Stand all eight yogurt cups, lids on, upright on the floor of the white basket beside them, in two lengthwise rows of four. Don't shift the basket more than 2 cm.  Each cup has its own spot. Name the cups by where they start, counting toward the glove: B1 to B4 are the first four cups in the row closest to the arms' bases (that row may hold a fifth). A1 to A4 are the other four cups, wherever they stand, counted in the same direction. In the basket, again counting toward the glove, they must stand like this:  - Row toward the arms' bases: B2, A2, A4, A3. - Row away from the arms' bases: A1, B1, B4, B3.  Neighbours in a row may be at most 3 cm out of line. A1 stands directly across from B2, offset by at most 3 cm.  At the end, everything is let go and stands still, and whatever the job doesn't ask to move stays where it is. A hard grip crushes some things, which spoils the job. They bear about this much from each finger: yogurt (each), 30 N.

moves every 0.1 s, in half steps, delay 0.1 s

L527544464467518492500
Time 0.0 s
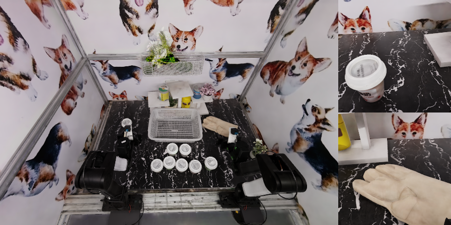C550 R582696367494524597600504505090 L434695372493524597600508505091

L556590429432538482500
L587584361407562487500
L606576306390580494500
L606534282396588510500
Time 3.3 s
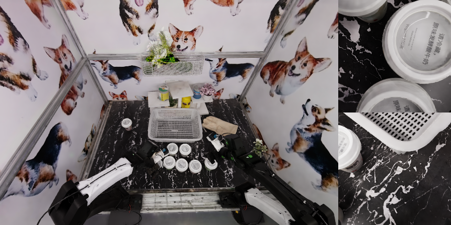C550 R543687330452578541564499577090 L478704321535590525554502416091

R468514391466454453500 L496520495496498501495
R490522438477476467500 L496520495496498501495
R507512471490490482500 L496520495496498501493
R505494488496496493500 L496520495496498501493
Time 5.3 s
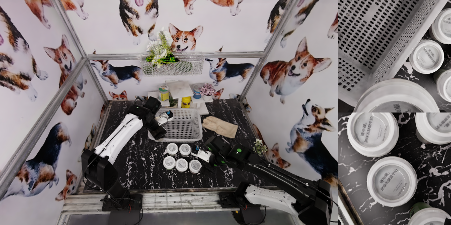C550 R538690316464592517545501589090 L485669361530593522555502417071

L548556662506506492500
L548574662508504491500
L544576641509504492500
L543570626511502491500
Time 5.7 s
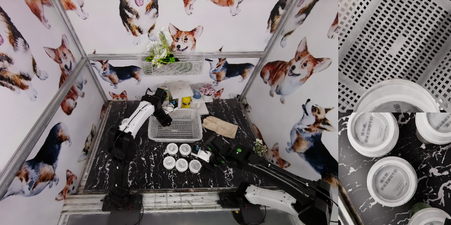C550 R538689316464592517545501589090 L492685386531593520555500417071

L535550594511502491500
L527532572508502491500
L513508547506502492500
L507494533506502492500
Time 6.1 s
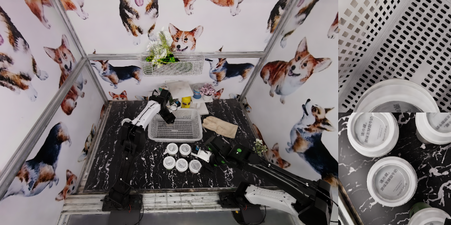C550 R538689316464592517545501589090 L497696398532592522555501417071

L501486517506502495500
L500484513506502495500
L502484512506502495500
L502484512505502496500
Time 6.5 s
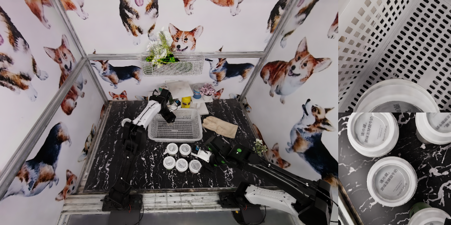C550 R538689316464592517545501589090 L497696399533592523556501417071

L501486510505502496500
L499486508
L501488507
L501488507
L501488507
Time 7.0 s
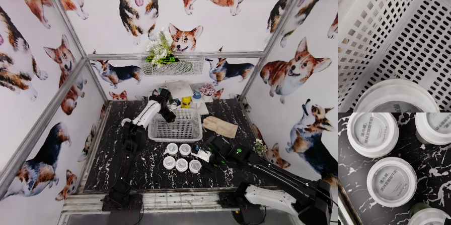C550 R538689316464592517545501589090 L497696399533591523555501417071

L501492504
hold
hold
hold
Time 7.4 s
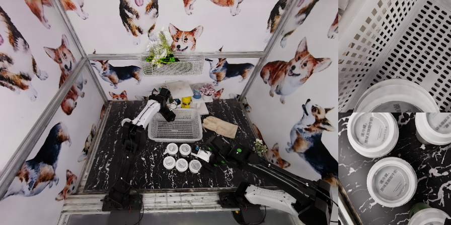C550 R538689316464592517545501589090 L497694400534591524555501416071

R483514511504502505500 L501518507
R464528523508502509500 L503538513503500497500
R455562527506502508500 L501550510502500499500
R454590526504504505500 L497562503
R469590519501504502500 L496542498497500503500
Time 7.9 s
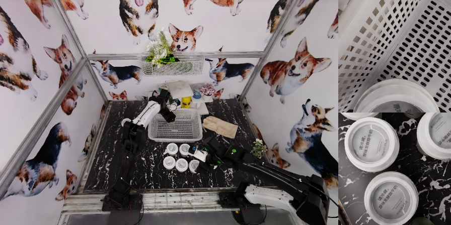C550 R532697319462591518543500590090 L497700401535591524555501416071

R478572514500504500500 L497524497
R488540508498506501500 L499514498
R497524500497504500500 L497514497
R505516496 L496510495
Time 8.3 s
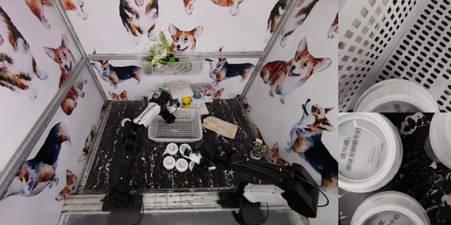C550 R529705321463591518543499590090 L497702401535590525555502416071

R509516492 L496510495
R511516491496504498495 L496510495
R511518491495504497495 L495510494
R511518491495504497493 L498510494
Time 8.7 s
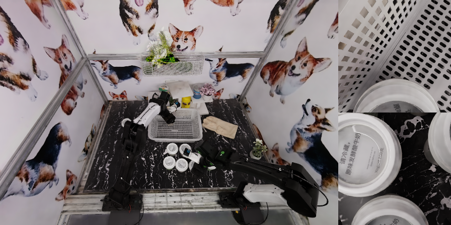C550 R529705321462591519543499590086 L497702401535590525555502416071

R511516491495504497493 L496508495
R509514492497504497493
R506508495497502497493
R503504497499502498493 L500500500500500500517
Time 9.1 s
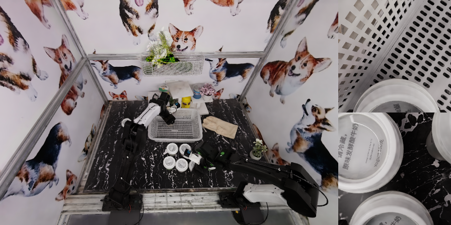C550 R530707319464592517544501590076 L497703400535591524555501416071

R501500502500500500493 L498502501500500500517
R516484497497498497493 L489488491499502498511
R528468492494494492493 L476476478
R536430499491490492495 L454448458496506498500
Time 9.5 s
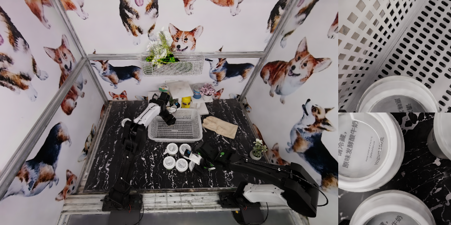C550 R532707319466593516544501590072 L495705400534591523554500416087

R532392510490488495506 L439412447499510496500
R511352538496486501500 L401388445502514496500
R500336550496482501500 L370386445499518498500
R487352584494482500500 L335426456495518504500
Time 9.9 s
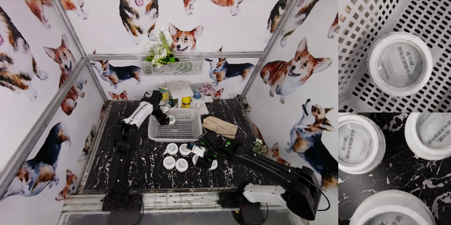C550 R533686327466593516543500590072 L481691395536590524552501415087

R480374609492482496500 L317468466491516508500
R474420640495484497500 L315494468486516509500
R467450659498486501500 L320500466487518506500
R465492666502486506500 L329500472488520505500
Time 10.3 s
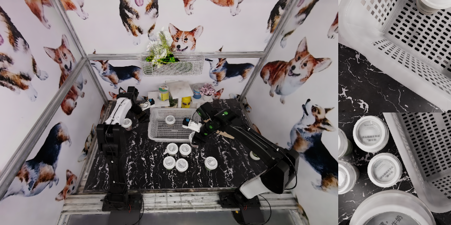C550 R528670353467593515541499591072 L447686394532592522551503414088

R460518670503486510500 L335514472485520504500
R457550662507484515500 L363530474484520503500
R450566658508484519500 L390536475484518503500
R452574635510486521500 L436528480487512500500
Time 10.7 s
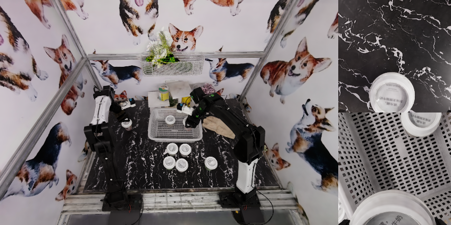C550 R522680381465593515538500592072 L418687395529593522548506413088

R451568625512488524500 L469518485490508498500
R461548593511490522500 L494512484492504496500
R468528574510492521500 L504510486490504495500
R479504547509494516500 L507512486490502495500
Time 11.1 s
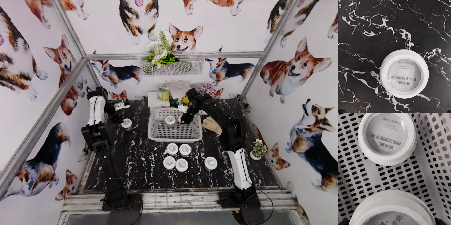C550 R517696396460591515536501593072 L413688395529593522546506412088

R486490530506496513500 L507512486490502495500
R491482518506496510500 L508512485490500495500
R492480515505496509500 L508512485490500495500
R495482512503496510500 L507512486490500495500
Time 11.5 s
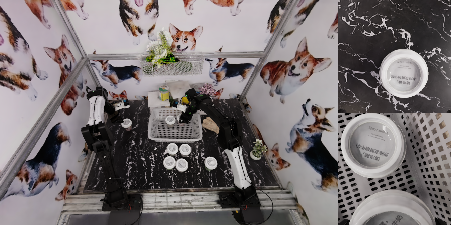C550 R516697399459590516536500593072 L413687394529593521546506411088

R495484510502496509500 L507512489490500495500
R496486508502496509500 L505510493495500497500
R496486508502496509500
R498488507501496507500 L501492502
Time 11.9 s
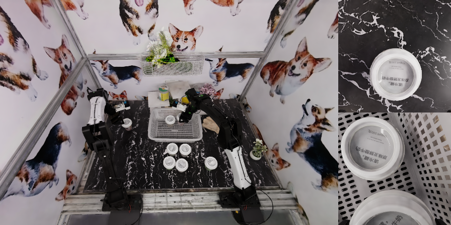C550 R515696399457589517536500593072 L414690393531594516546501411088

R498492504 L501492502
R498496501 L501494502
R499502496 L500494500
R499502496 L500494500
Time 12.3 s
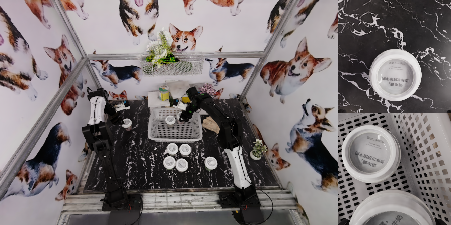C550 R515694400454587517535500594072 L414690393531594517546501411088

L500494500
L500494500
L500494500
L501492502
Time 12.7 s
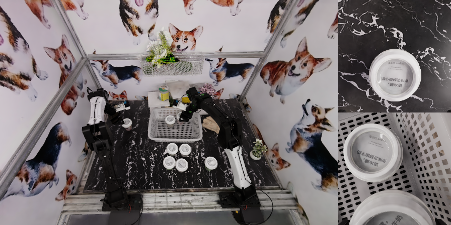C550 R515694400455588516534501594072 L414690393531594516546500411088

L500492503
L500490503
L500490503
L500490503
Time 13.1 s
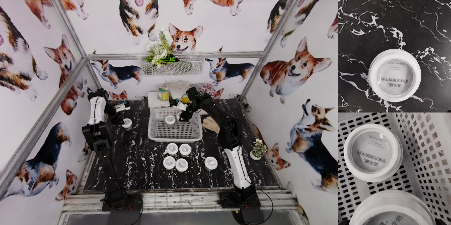C550 R515694400455588516534501594072 L414690393531594517546501411088

L498494501
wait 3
R502520509503500500500 L501502507
R506538516507500502500 L500508513504500502500
R506552510506500500500 L506522519507500502500
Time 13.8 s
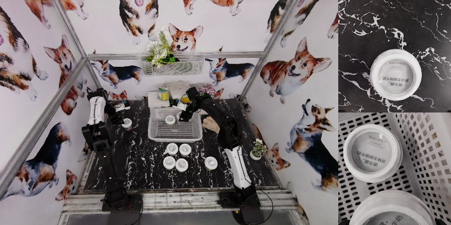C550 R515696401454587517534500594072 L414689394530594518546502411088

R507552502502500499500 L510538521507500502500
R501518504 L518554519
R495496507506500500500 L520562520
R491494502 L524562519501500502500
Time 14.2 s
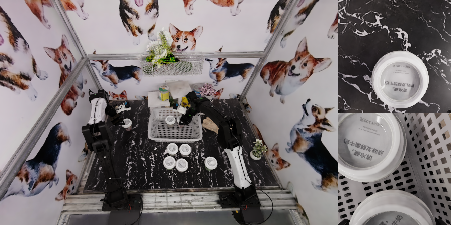C550 R515703400455588515534501594072 L415696395530593519546503411088

R489498496 L523558515
R493498498 L519548510498500501500
R494498500 L515546506
R494498500 L512536505497500500500
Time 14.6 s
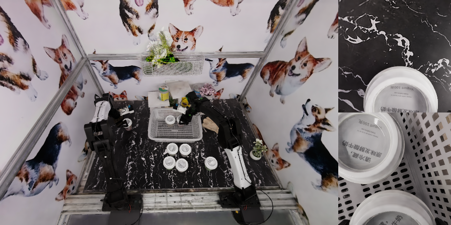C550 R515703400455588515534501594072 L418702396530593520546504411088

R494498500 L512540498494500500500
R494498500 L512534495492500499500
R494498500 L512532492492500499500
R494498500 L509530492492500499500
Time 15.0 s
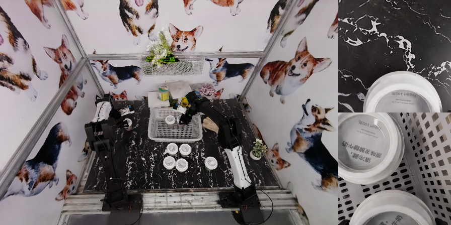C550 R515703400455588516535501594072 L418703397530593520546504411088

L509530492492500499500
R500502497500502500517 L509530492492500499500
R505504496499502498517 L509530492492500499500
R520492486496504495511 L506528492492500499495
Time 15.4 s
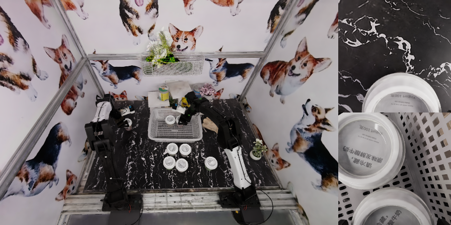C550 R514703400455588517535500594088 L419704396531593519546504411088

R535476476492506491500 L503524495493500498495
R550440457492510488500 L499522496494498500493
R562400443494514487500 L499518496494498500493
R550384408498512488500 L499512498497500500493
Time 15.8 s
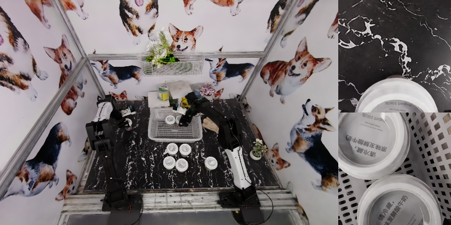C550 R518700396459590515538502593088 L420706396531593517546501411079

R536388381501510489500 L497504500498500501493
R511438339497502487500 L498500501501500502493
R483478315497494487500 L497496503501500502493
R478508301493492485500 L508470494502492493493
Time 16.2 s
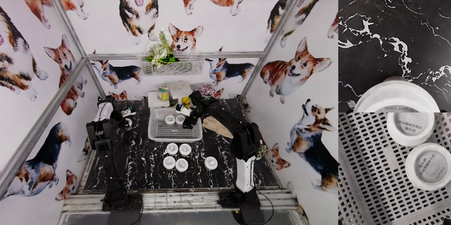C550 R519686373463592516538499593088 L419707396531593517546501411072

R485512306493496485500 L515444487504484483495
R497504319496500485500 L525388468506474474495
R503500324497504487500 L537330453510468465506
R508502349497504487500 L539278454514468467500
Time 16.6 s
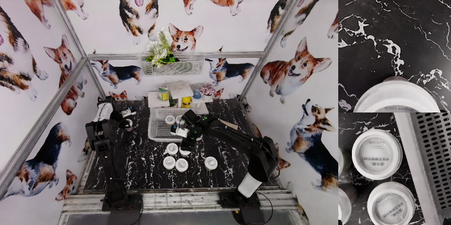C550 R515688339469595509530501595088 L422702392536592517554495416072

R509508372498504488500 L541254455515470471500
R512512419497504490500 L558280472516484481500
R514512446498502491500 L574314485514496488500
R516506479499504493500 L608384498513508494500
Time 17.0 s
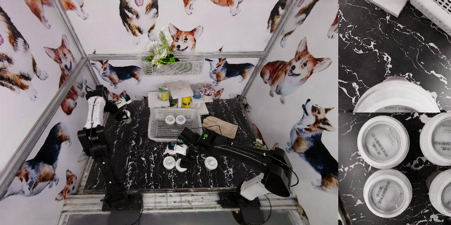C550 R513689321472596506527502596088 L426669390539587531563499422072

R518504490500504494500 L638438509515518496500
R517500496 L644506504507518496500
R517500496 L632522504512516498500
R516500497 L605514503517512499500
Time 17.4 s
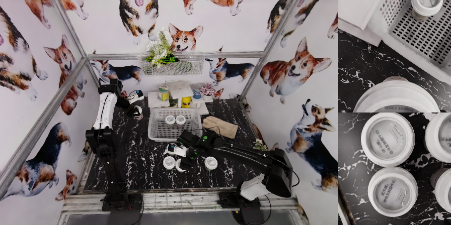C550 R514689321473596507529501596088 L451672389544587522552495415072

R515500496 L587496507523510499500
R515502496 L566486510523508499500
R512502495 L557486509521506500500
R507502496 L550486510520506502500
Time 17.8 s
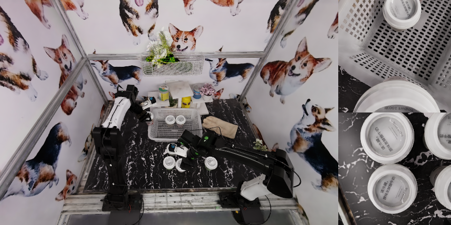C550 R515689320473596507529501596088 L464679387545587519546495411072

L545488509520506502500
L558510503514514504500
L568536497508520506500
L563568488496534517500
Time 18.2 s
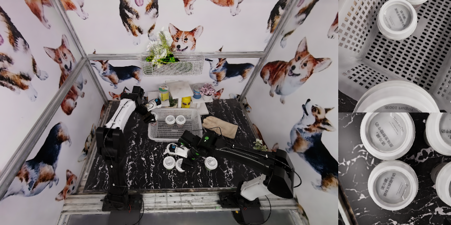C550 R516689320474596507529501596088 L471680388543587522542502409072

L551598480485544526500
L516584507489546527500
L490546529495546522500
L485498547509532511500
